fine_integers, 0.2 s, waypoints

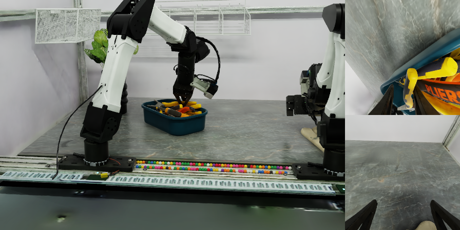R 377 -315 65, 90 3 -43, 3 -100 1, 92. L 394 99 79, 39 7 -92, -92 15 -37, 34. Camera -854 29 394, 96 8 -28, 9 -100 0
37653,-31544,6524,-26463,-549,-16780,9220,39373,9945,7930,-18249,21006,-2943,3420

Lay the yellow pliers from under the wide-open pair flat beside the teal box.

37657,-31545,6532,-26461,-549,-16784,9220,38992,10764,7018,-18447,20916,-2506,3356
